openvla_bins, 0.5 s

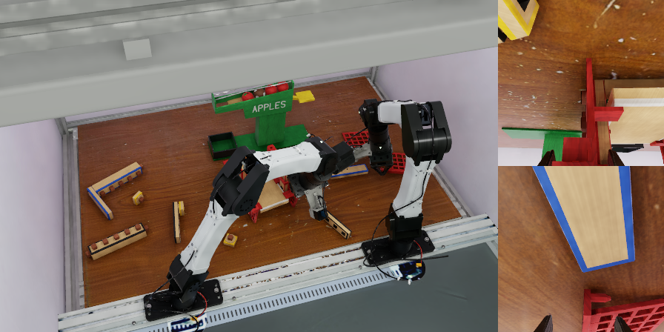R 423 1 1524, 27 62 74, 9 -78 62, 46. L 144 61 1392, -22 26 94, -90 31 -30, 35. Camera 1164, 1 -67 -74

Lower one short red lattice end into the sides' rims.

129 130 130 128 128 128 129 128 128 128 128 128 128 103
